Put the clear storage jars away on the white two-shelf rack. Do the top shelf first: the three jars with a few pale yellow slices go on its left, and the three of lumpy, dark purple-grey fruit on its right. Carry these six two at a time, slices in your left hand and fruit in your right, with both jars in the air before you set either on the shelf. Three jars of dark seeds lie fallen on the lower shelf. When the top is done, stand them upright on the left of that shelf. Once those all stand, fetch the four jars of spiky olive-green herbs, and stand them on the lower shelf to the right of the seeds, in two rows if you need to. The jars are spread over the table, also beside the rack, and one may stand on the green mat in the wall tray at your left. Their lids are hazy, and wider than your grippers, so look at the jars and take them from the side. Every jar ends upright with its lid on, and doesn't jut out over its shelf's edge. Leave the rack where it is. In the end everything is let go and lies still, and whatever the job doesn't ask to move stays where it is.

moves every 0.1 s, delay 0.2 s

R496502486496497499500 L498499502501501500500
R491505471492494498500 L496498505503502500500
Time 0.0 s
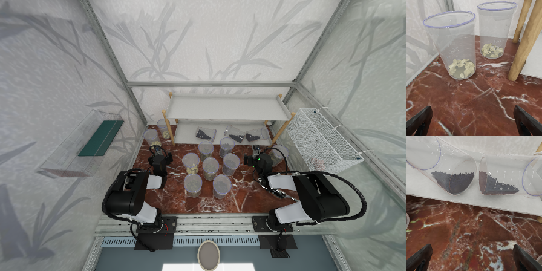C550 R582685357503539592599484504094 L427682358466534587594507534093

R488507459488491497500 L495497507504503501500
R487507465489492498500 L495495507505503501500
R487510462487492497500 L495490509507504501500
R489513457485492496500 L494487510509504502500
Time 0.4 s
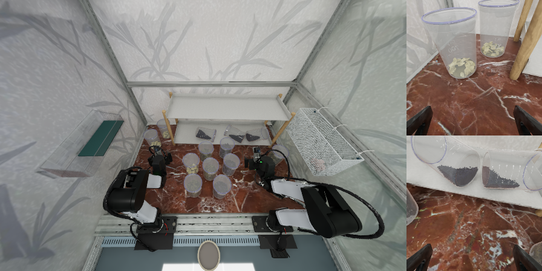C550 R581683350500543590598483508094 L426683359466535587594506534093

R491512458486493496500 L494487510508503502500
R490501462489493497500 L494486511509503502500
R488496463490493497500 L493484512510504502500
R490496470491495498500 L493485511509503502500
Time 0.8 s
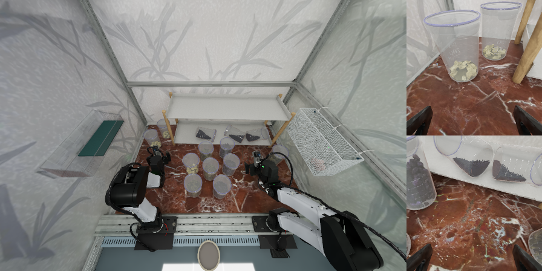C550 R578681339494549587597482516094 L423683360468532589594505533093

R489496468490494497500 L492484512510503502500
R489497465489494497500 L492481513511504503500
R491496470490495497500 L492481513510504503500
R491492467491495498500 L491480513511504503500
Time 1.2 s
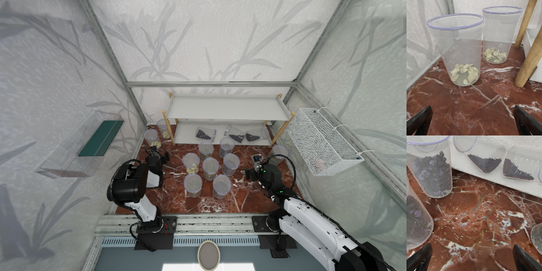C550 R573678330487553584595482526094 L421683361469529591595504531093

R489491465490494497500 L491479514511504503500
R489493466490494497500 L492482513511504503500
R487490466491492498500 L491483512510503503500
R486489466490491499500 L492483512510504503500
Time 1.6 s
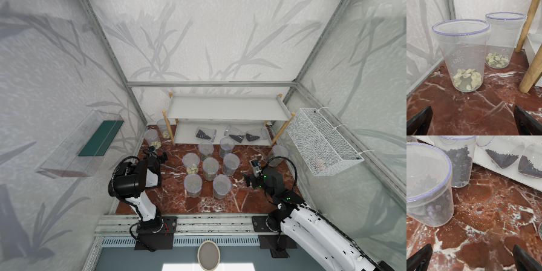C550 R568675320479558579591483537094 L417683363470525592595502530093

R482485463491489500500 L490483512511503503500
R489487474493493500500 L493483510510503503500
R488489474493492500500 L494484510509503503500
R485489473493490500500 L494484510509503503500
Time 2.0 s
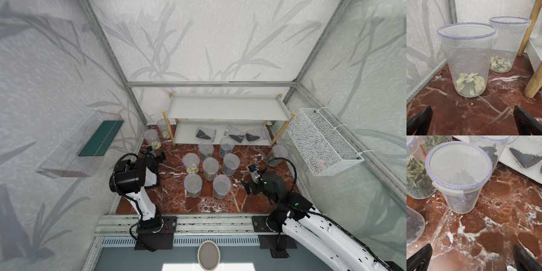C550 R561671310468564570585486551094 L414683364471521593596501529093

R480487472493488502500 L492485510509502503500
R475488472495485504500 L492493510505501503500
R472494473496483506500 L493498511503501502500
R477497478497486505500 L494496511502501502500
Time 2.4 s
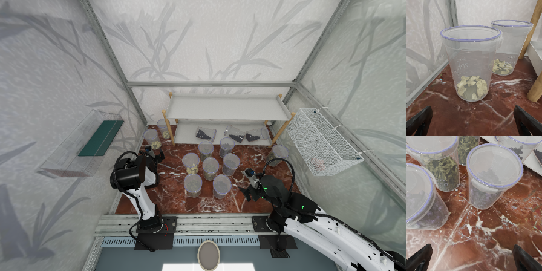C550 R555668302459567562577489563094 L412683365472518594596500528093

R476500478499485507500 L495494512503500502500
R476502479501485509500 L496493512503500502500
R478503482501486509500 L497494511502500502500
R482506486503488510500 L497495510
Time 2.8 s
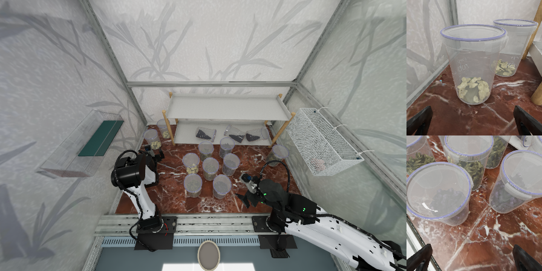C550 R547669294444566551564494577094 L411683368472517594596500528093

R485506490504490511500 L497495508
R487508490505490511500 L497495508
R489503493504492509500 L498495507502501502500
R489500497503495506500 L498495507502500502500
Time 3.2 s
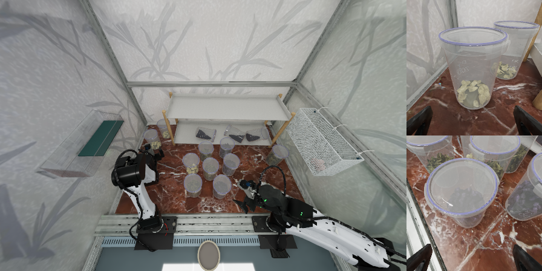C550 R544673291436561547557498582094 L411683369472518594596500528093

R490499501502497503500 L497495506502500502500
R491501502 L497495506502500502500
R492505503500499500500 L498494506502500502500
R493506503 L497495506502500502500
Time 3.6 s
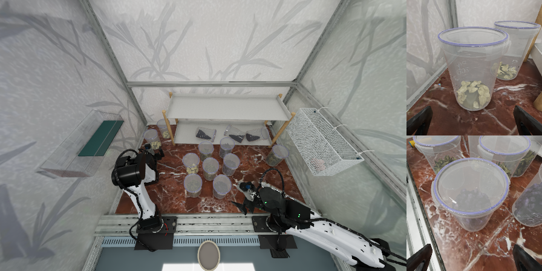C550 R542675290431557545554498584094 L410683370472517594596500528093

R493506503500499499500 L497495506502500502500
R495503502 L498495506502500502500
R496501502 L498496504
R497499501 L498497502
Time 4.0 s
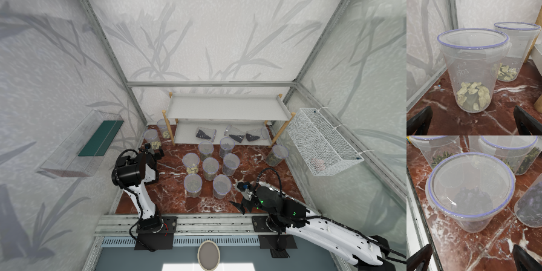C550 R541677290432559544554498584094 L410683371472517595596500528093

R497499500 L499497501
R497500500 L499497501
L499496501
L499497501
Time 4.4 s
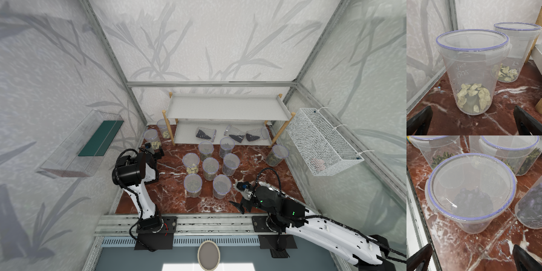C550 R540677291432558544554498584094 L410683372472516595596501528093

L499497500
L499498500
hold
hold
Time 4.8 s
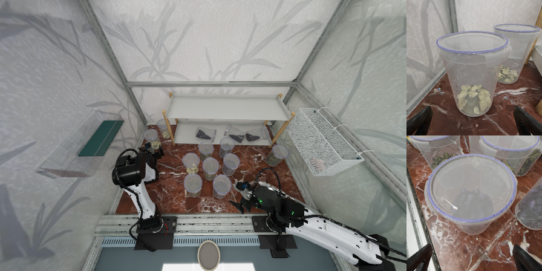C550 R540677291432558545553498585094 L410682372472516595596501528093

hold
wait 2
R490503505502500504500 L497501513
R479507511504500507500 L494502525
R471509516506500510500 L491503534
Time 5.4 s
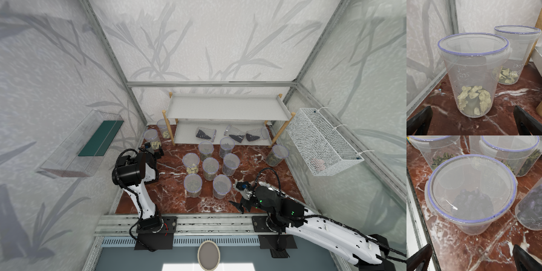C550 R539677291432558545553498585094 L410681372472515595596501528093

R469501518507500512500 L492508531
R471488518509501515500 L495513523495500499500
R472480518510501517500 L496514518495500499500
R475479516509501516500 L497514514495500499500
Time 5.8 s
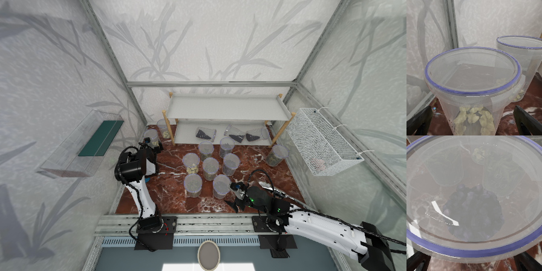C550 R533687294431557545553498585094 L407679384472510595596501528093

R479483513508501513500 L498512513495501499500
R483484512507501511500 L498510511495501499500
R487483509506500510500 L499509508496500499500
R489485508505501509500 L499510507496500499500
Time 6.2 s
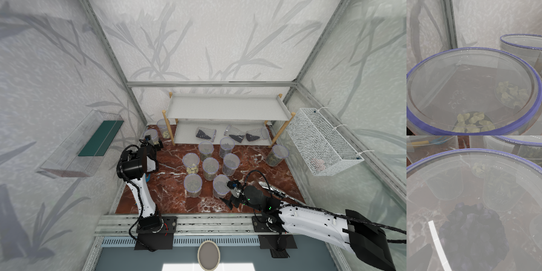C550 R528687297427549547553498585094 L405681388472511595596501528093

R490488508505501508500 L499511506496500499500
R490491508504501507500 L499510508496500499500
R491492508504501506500 L499509508496500499500
R493491506503501506500 L499508506496500499500
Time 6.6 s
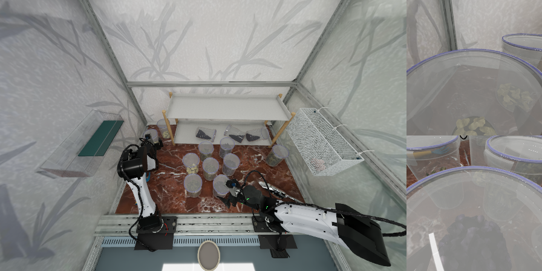C550 R525686299424544548553498585094 L405681390472512595596501528093

R495487506503501506500 L500509503496500499500
R497488504503501505500 L501509500496501499500
R498492503502501503500 L501509500496501499500
R499494503 L501508500497500499500
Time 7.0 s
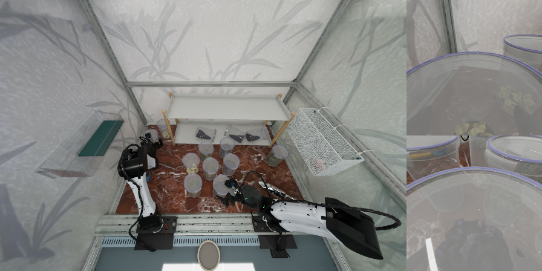C550 R524686300423541549553498585094 L404681392472512595596501528093

R500495503 L501508500497500499500
R500496503 L501506500
R500497502 L501504500
R500497501
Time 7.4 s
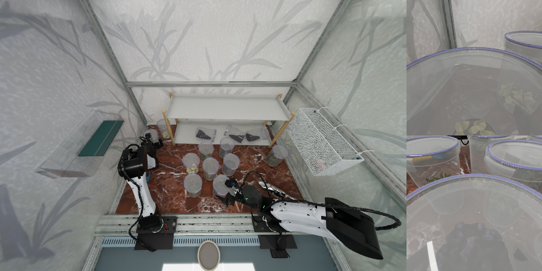C550 R523685300423540549553498585094 L404683392472514595596501528093

R500498501
hold
hold
hold
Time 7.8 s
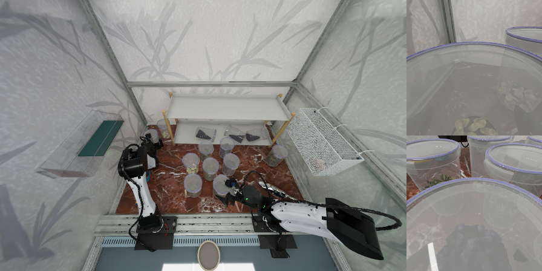C550 R523684300422539549553498585094 L404683392472515595596501528093

R500500500500500500460 L501499500500500500460
R500500500500500500460 L501499500500500500460
R500500500500500500460 L501499500500500500460
R500500500500500500460 L501499500500500500460
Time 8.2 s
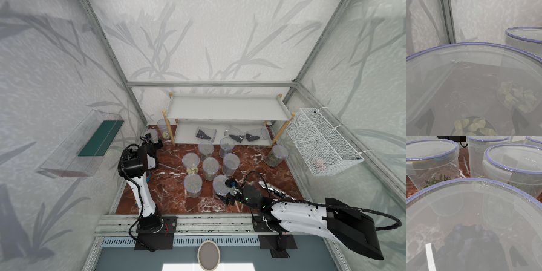C550 R523684301423539550554498584087 L404683392472515595596501528087

R500500500500500500460 L501500500500500500460
R498476503501501503490 L502483497501500500490
R496452507502503506490 L504467495502500500490
R503443506502506505490 L510451487502502500490
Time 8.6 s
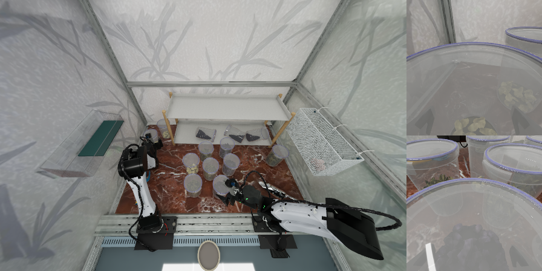C550 R524684300423539550554498584087 L404683392472515595596501528087

R507439505501507504490 L516436480503503500490
R518444503500509502490 L524432471504504500490
R526452501498510499490 L529437465504504500490
R530449500499509499490 L534451460501505499490
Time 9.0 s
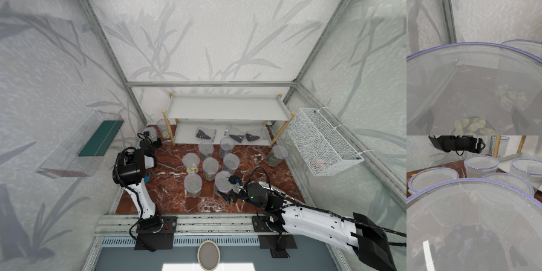C550 R525670301423535553557498582087 L406673388472517595596501528087

R532441500500507501490 L535460458499505499490
R532436506501508502490 L537461460499505499490
R533435513501510502490 L538459461500506499490
R532434519502511502490 L538452466501506499490
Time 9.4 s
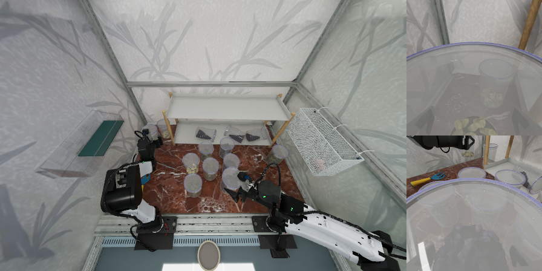C550 R534656300427536558562499578087 L416656377478515596598501522087

R531436522503510501490 L537448469502506499490
R531437527504511502490 L540448474501507499490
R530437530505511502490 L541446478501507499490
R529438533505510502490 L542442484502507499490
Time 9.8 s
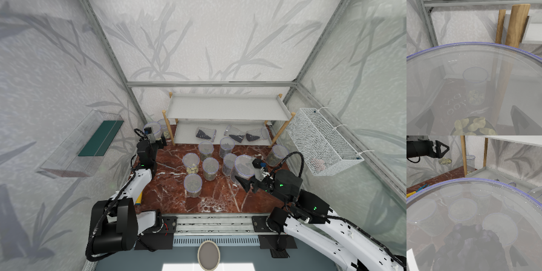C550 R545638308438536569574499567087 L430640366486514598599502514087

R528438535506510502490 L541443486502507498490
R528438537507510502490 L541449492500507498490
R528439537507510502490 L541454497499508499490
R529439538507510502490 L542452499500508499490
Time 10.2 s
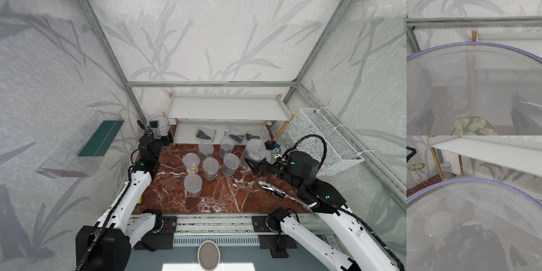C550 R557624321452538579585499552087 L445624363497513599600502502087

R531439539508511502490 L542451501500508499490
R528445535508510501490 L538457503500508499490
R525452530507510501490 L533461503501507498490
R523454525508509501490 L529465504501506498490
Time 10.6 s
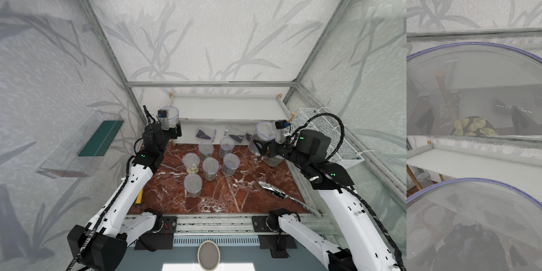C550 R569611337467539586593499536087 L463607363511514598599502489087

R517459516508507501490 L521474502502504498490
R519460519508507501490 L522473505503505498490
R521459521508508501490 L525470508503506497490
R526456528508510501490 L532464512504507497490
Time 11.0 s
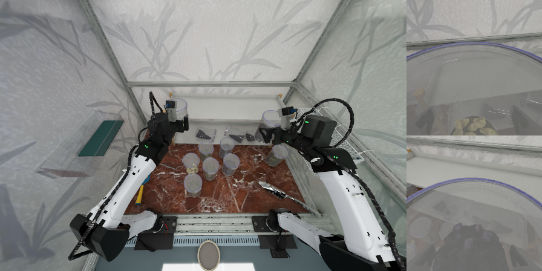C550 R575606344474539588596499529087 L471602365517515597599502483087

R519461519508507501490 L524468507505506497490
R519462519508508501490 L523472508505506497490
R521462521508509501490 L525474512504506497490
R526457528508511501490 L533470519504507497490
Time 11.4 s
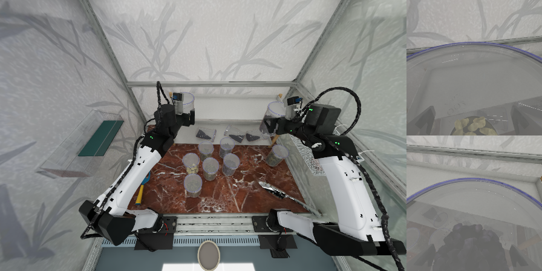C550 R581601353481539590598498522087 L479596370522515596597502478087

R520463521509509501490 L527475511504506497490
R521465520509509501490 L525478511504506497490
R522465521509509501490 L525478513504506497490
R527459530510511500490 L531473520505507497490
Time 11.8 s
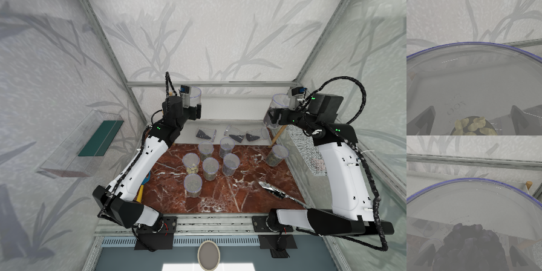C550 R587596361488539591599498514087 L487593376527516595596502473087

R521463523510509500490 L525478514505506497490
R521465521511509500490 L525482513505506497490
R522465522512509501490 L526482514505506497490
R526458529515510501490 L531477520506507497490
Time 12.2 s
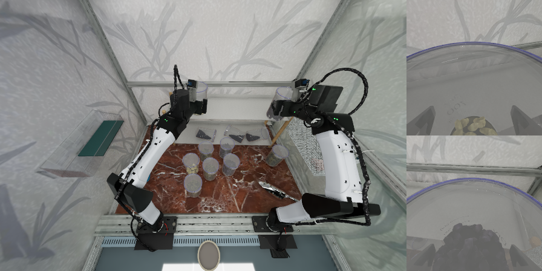C550 R593593370496538592600498506087 L495591383531515594595501469087

R523460524515509500490 L526479514506507497490
R524464525515510500490 L526484514507507497490
R525465527516511500490 L527486516508507496490
R528462532517512500490 L532482520510507495490
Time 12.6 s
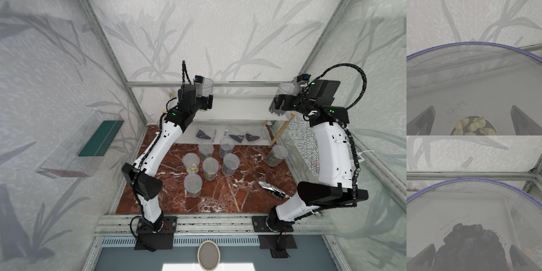C550 R599591379502536593600498499087 L502590391535513593593501464087

R527473532515512500490 L531493519509507496490
R524484529511511500490 L528502516507506497490
R520493525509509501490 L524508514506506498490
R516488520509508500490 L519499510507505497490
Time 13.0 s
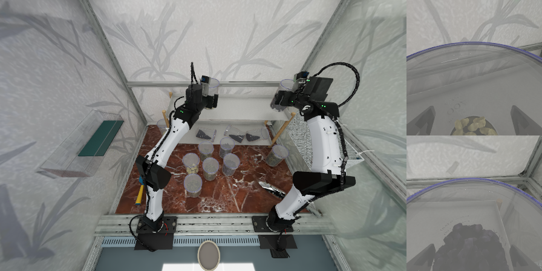C550 R606594389510535593599498490087 L511594399540513591592500460087

R513484515511506500490 L515499509507503497490
R509481511512504499490 L512498507507502497490
R507479509513503499490 L509494505508502496490
R506481507512502499490 L508498505507501497490
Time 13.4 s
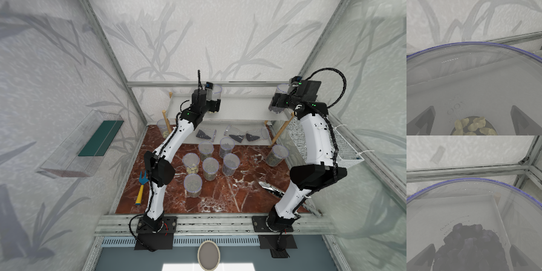C550 R609603396514539591599498485087 L515605404542517589591500457087

R505479505511502499490 L508502504505502498490
R505476503511502499490 L508502503503502499490
R504477503510501499490 L507499501503502499490
R504481504508501499490 L506495500503502499490
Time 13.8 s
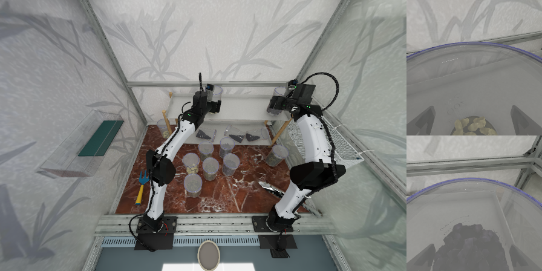C550 R609608398514541590599498485087 L516608406542516589590500457087

R503484504507501499490 L506496499503502500490
R503485504506501499490 L506497499503502500490
R503488505506501500490 L506497499503502500490
R503491505505501500490 L506498500502502500490
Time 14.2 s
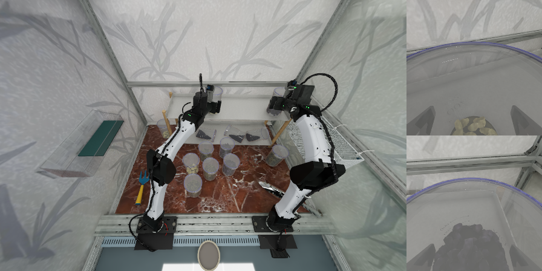C550 R609609399514541590599498485087 L516608406542516589590501457087

R503494506504501500490 L506498500502502500490
R503497506503501500490 L506499500502502500490
R503499507 L506499500
R503499507 L506499500
R503499506 L506499500
R503499505 L506499500
R503499505 L506499499
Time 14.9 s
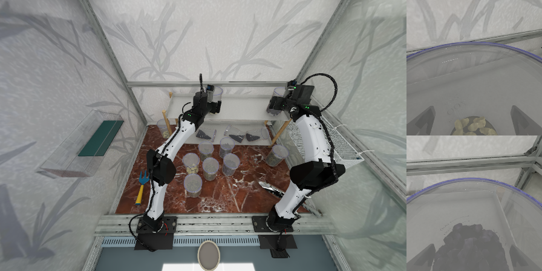C550 R609609399514541590599498485087 L516608406542516589590501457087

R503499504 L505499499
R503499504 L504499499
R503499504 L503499499
R502499503 L502499499
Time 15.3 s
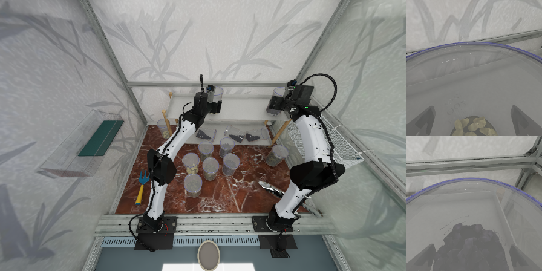C550 R609609399514540591599498485087 L517608406543515589590502456087

R502499502
R501499501
hold
hold
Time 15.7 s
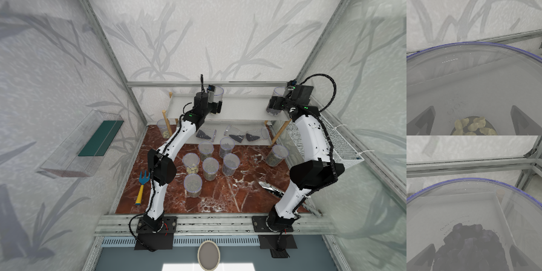C550 R610609400515539591599498485087 L518608406544515589590502456087

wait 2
R501499500499500500514 L499499500500500500514
R501499500499500500507 L499499500500500500507
R501499500500500500506 L499499500500500500507
R500499498
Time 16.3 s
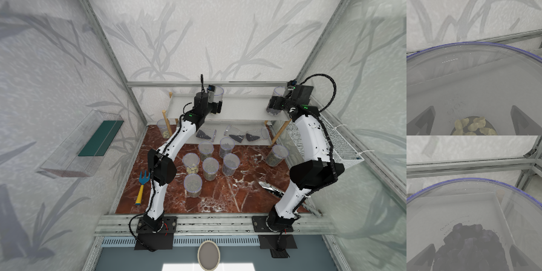C550 R610609401515539591599498485090 L518608406544515589589502455090

R499500498
R498500498
R497498488 L494495491501500499500
R496496478 L489491482502500498500
R493496464498499500500 L483491470
